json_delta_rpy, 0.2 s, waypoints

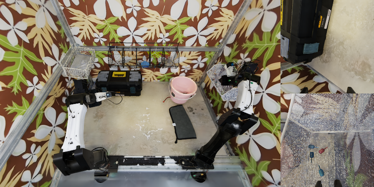R 473 -518 302, 71 -4 -70, 0 -100 5, 12. L 337 334 277, 64 -12 -76, -76 -21 -61, 44. Camera -116 65 882, 63 0 -78, 0 -100 0

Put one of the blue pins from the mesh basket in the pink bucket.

{"right": {"position": {"x": 1.2, "y": 3.6, "z": -3.9}, "rotation": {"roll": 1.0, "pitch": 0.5, "yaw": 1.8}, "grip": 0.11}, "left": {"position": {"x": 0.0, "y": 0.2, "z": 0.1}, "rotation": {"roll": 0.1, "pitch": 0.0, "yaw": 0.0}}}
